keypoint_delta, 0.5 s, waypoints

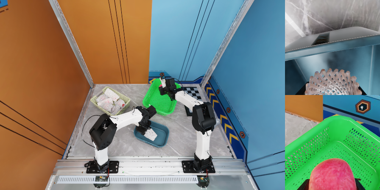R 170 730 696, -19 60 77, 94 -11 32, 55. L 11 824 357, 7 100 -1, 55 -4 83, 55. Camera 879, 0 76 65, 100 0 0

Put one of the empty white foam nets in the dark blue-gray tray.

R501560532555512504481528468 L497510496470504463514499531
